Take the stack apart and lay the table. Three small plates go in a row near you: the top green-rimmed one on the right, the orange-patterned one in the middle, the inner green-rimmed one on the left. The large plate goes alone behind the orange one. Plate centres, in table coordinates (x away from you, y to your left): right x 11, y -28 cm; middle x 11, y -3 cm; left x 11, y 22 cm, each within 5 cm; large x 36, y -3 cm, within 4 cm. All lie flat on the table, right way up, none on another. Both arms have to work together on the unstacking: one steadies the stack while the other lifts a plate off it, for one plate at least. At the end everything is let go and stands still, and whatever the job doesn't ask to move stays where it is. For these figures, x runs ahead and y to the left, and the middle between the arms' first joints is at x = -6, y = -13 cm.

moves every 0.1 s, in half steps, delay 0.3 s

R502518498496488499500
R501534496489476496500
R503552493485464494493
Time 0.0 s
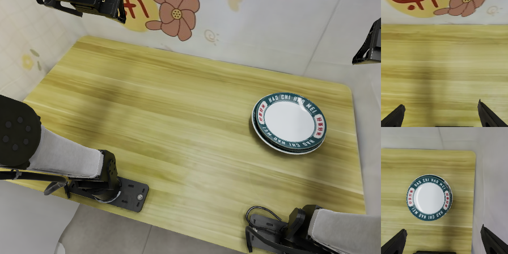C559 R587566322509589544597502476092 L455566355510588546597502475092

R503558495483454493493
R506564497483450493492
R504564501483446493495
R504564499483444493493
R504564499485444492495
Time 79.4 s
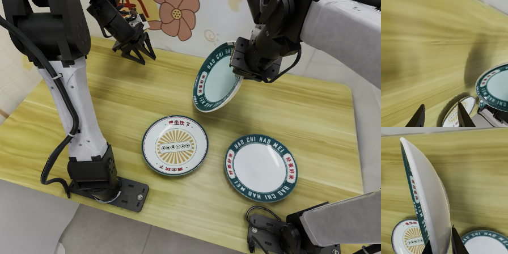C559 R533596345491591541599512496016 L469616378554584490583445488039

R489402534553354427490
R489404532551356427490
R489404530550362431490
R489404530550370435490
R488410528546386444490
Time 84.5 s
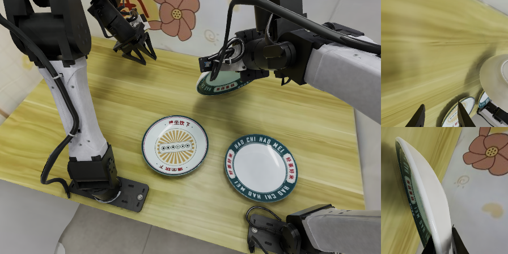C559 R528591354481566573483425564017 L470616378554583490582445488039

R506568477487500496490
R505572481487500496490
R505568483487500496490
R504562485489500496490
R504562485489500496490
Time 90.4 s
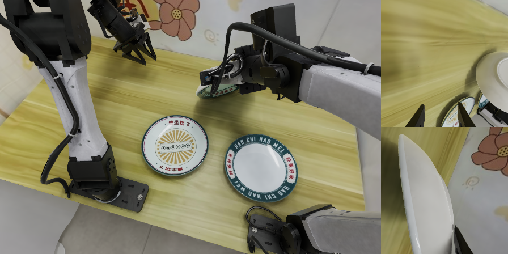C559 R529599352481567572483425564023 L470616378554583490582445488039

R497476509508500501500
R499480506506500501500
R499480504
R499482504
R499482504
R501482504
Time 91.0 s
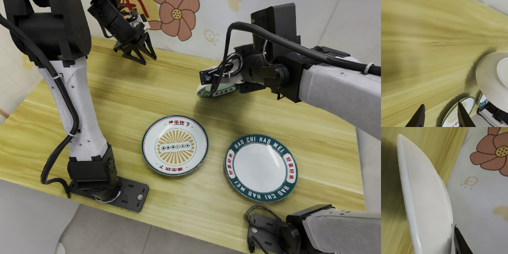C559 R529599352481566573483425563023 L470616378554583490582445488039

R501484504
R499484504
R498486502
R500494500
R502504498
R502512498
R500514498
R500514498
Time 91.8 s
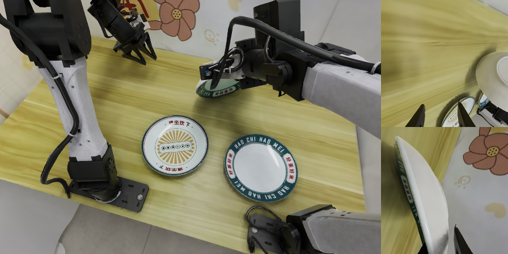C559 R529595353480563575484422560022 L470616378554583490582445488039

R502514498
R502512498
R500512498
R500512498
R502512498498500498478
R502512498498500498478
R502510498498500498486
R500510498498500498486
R500510498498500500486
R502510498
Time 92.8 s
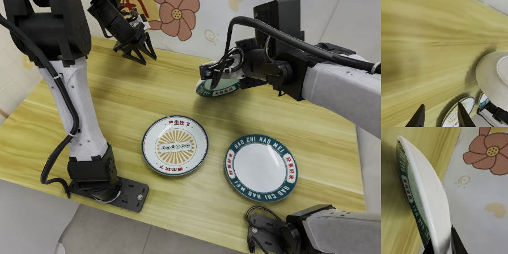C559 R529595353480563575484422560015 L470616378554583490582445488039

R502510498
R500510498
R499510496
R501510496
R502510498
R501510496
R501508496
R501508496
R501508496
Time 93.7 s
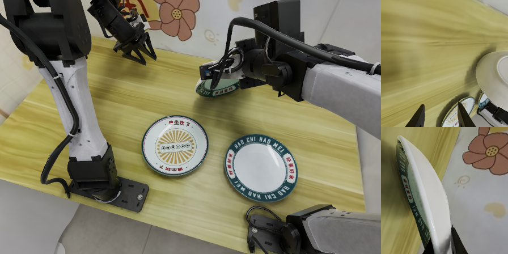C559 R529595354480562576484422560015 L470616378554583490582445488039

R499508496
R499508496
R502508498
R502508498
R499508496
R499508496
R502506498
R502506498
R500506498
R500506498
R502506498
R500506500
R500504500
R500504498
R500504500
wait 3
R500504500
R500504500
R500490500
R500476498
R500456498496500499490
R500436498491500497490
R499430496487500496490
R500426500485500496490
R499426504487500496490
R497424507489500498490
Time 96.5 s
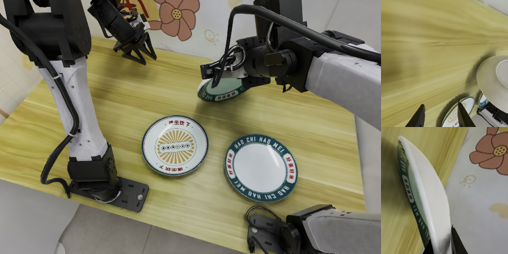C559 R530594350483572567481431570015 L470616378554583490582445488039

R494424513498498500490
R493422519505498503490
R488420526513518518490
R487418530518538534490
R487416532516570552490
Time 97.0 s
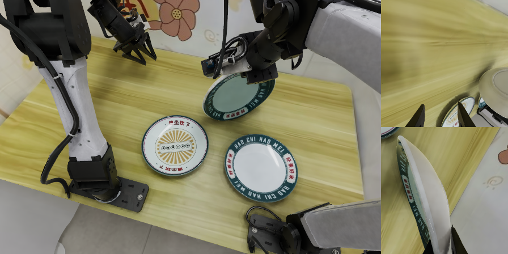C559 R532594344490588546477453585015 L470616378554583490582445488039

R483418531513592567490
R483416531509612580490
R483416531508626588490
R481412533509634594490
R481406535511638595490
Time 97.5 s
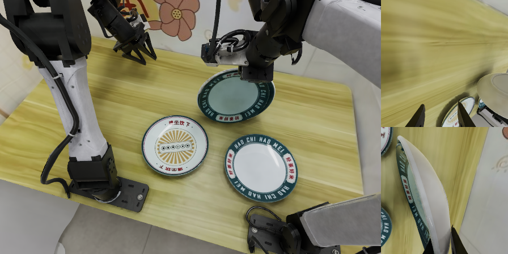C559 R532595344492590543523459588015 L470616378554583490582445488039

R481402535512642597490
R481402535512642599490
R481402535512644599490
R483402535512644599490
R484402537512644597490
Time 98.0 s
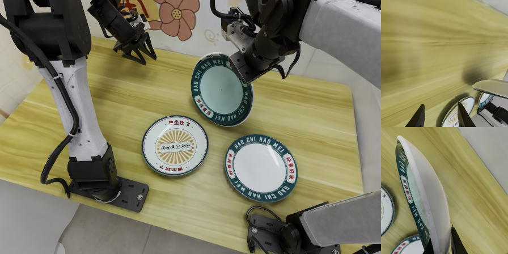C559 R533596345493591541593491535015 L470616378554583490582445488039

R486402537512644597490
R486402537513636593490
R486402537516628589490
R486402537519610578490
R488402536521596568490
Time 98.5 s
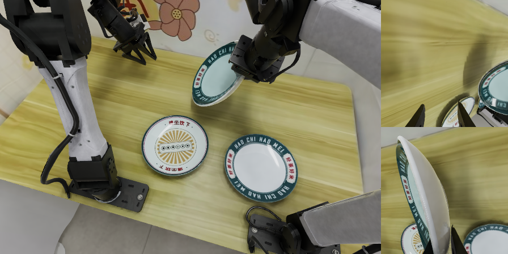C559 R534596344492591540579530447015 L470616378554583490582445488039

R481420544531558552490
R473438549541526540490
R466458552550500533490
R459462549555484528490
R463440546554482524490
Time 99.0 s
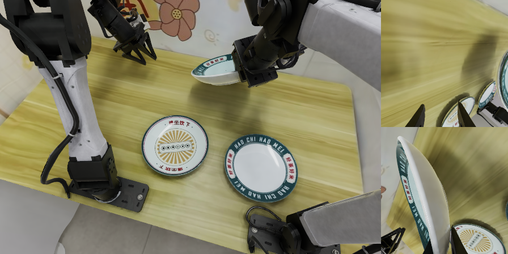C559 R533600346489590542528543414015 L470616378554583490582445488039

R460428551558476523490
R455426562565474524490
R458418566565474524490
R455428562560472523490
R452442564560470521490
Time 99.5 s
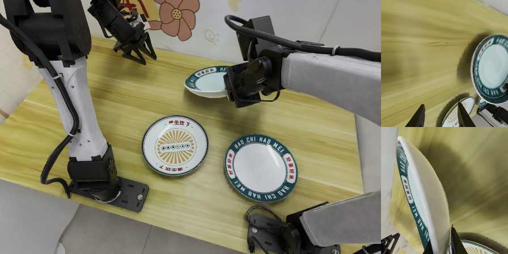C559 R528617348476583550528555422015 L470616378554583490582445488039

R454444564558472519490
R455456558551472516490
R456466556549474514490
R462478551542478511490
R470484539532482509490
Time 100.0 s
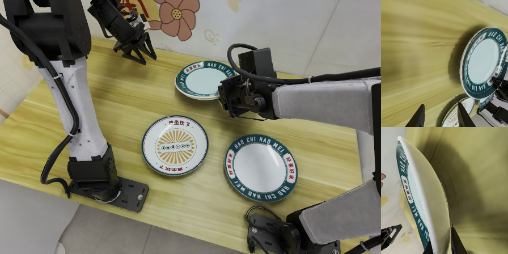C559 R523626352462569562529572437015 L470616378554583490582445488039

R479476532523486506490
R484484525519488505490
R485490523517490503490
R487498520514492502490
R488494516512492500490
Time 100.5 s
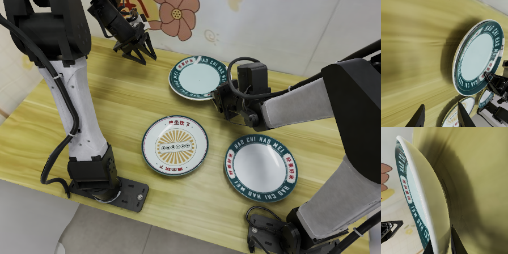C559 R520631357455559567529581449015 L470616378554583490582445488039

R490498514508494499490
R492500511508494499490
R492506511506494499490
R493510509506494499490
R495514507504496497490
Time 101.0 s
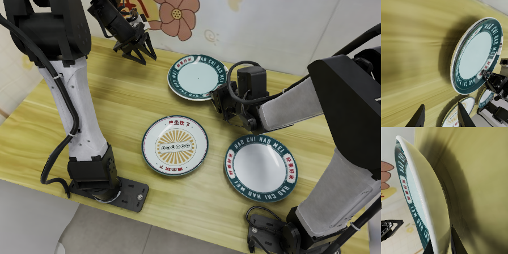C559 R519632358453555569529583453015 L470616378554583490582445488039

R495516507
R497514505
R499514504
R499514504
R499514504
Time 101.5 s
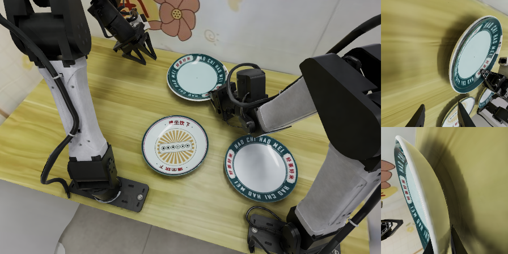C559 R518633359452553570528585455015 L470616378554583490582445488039

R498514502
R498514502
R498514502
R499514504
R499514504
R498514502
R498514502
R499514504
R499514504
R498510502
R498508502
R499508504499496496514
R499506504502496498508
R497504505502496498506
R497500507
R497500507
R497500507
